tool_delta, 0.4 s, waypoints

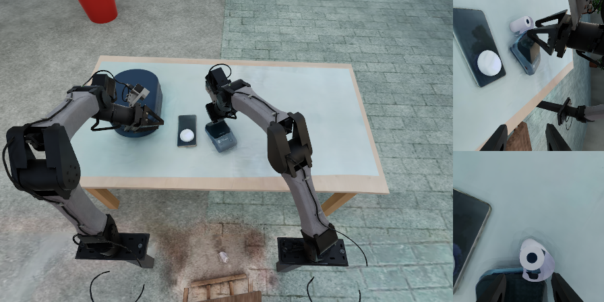R -16 768 613, -18 90 39, 89 -2 45, 48. L -213 674 496, 81 57 15, 59 -78 -20, 40. Camera 843, 2 86 51, 100 -2 0

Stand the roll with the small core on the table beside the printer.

R499530413502527500501 L500500500500500500499
